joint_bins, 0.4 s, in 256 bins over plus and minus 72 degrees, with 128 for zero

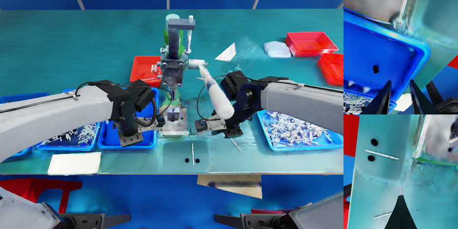R joints 20 102 65 -48 -17 -84, 289 -152 52, -3 30 -95, 97 24 4, 2. L joints -35 103 69 -56 -4 35, 267 140 59, 4 6 -100, -94 -34 -6, 39. Camera 51 1 580, 51 0 -86, 0 -100 0

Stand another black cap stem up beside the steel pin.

151 119 115 145 144 206 0 144 142 138 131 128 99 109
